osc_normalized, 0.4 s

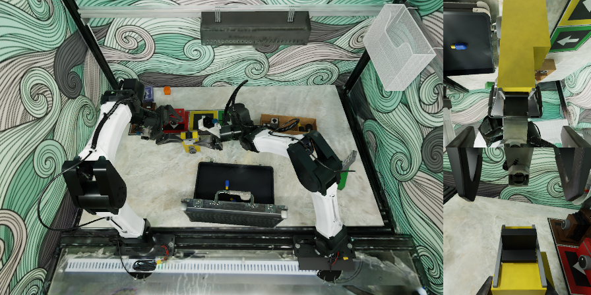R 349 136 156, -5 97 -23, 99 8 13, 34. L 338 189 223, 14 -71 -69, 99 6 13, 73. Camera -136 26 888, 52 2 -85, 1 -100 -2

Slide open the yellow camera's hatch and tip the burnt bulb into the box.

[0.000, 0.000, 0.000, 0.000, 0.000, 0.000, 0.60, -0.005, 0.003, 0.001, -0.005, 0.005, -0.001, -0.62]
